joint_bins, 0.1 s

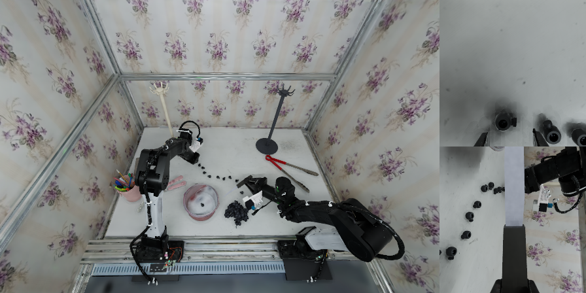R joints 30 76 13 47 -21 -94, 263 -78 126, 60 77 -24, 16 18 97, 17. L joints -10 120 85 -34 9 22, 460 194 34, 32 -22 -92, -55 -83 0, 36. Camera -159 62 874, 65 -1 -76, -1 -100 1

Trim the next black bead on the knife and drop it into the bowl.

128 128 128 128 128 128 0 128 130 128 129 128 128 100
